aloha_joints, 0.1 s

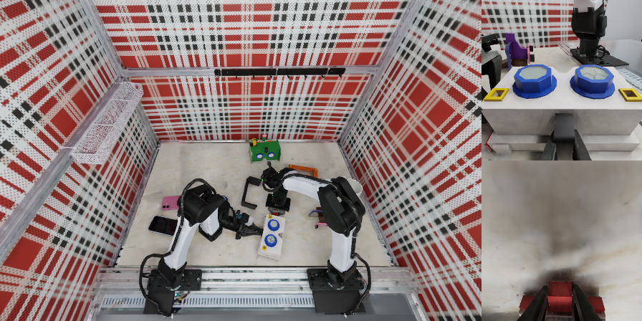R joints 34 113 76 -59 -5 50, 264 -108 26, -15 1 -99, -28 -96 3, 21. L joints -37 129 29 84 68 15, 173 -23 42, -27 -96 -9, -96 27 0, 16. Camera -122 51 885, 63 0 -77, 0 -100 0
[-0.647, 2.253, 0.507, 1.473, 1.184, 0.265, 0.16, 0.591, 1.968, 1.324, -1.034, -0.091, 0.872, 0.22]

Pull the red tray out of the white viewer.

[-0.647, 2.287, 0.494, 1.362, 1.157, 0.264, 0.00, 0.527, 2.037, 1.437, -1.099, -0.090, 0.793, 0.09]
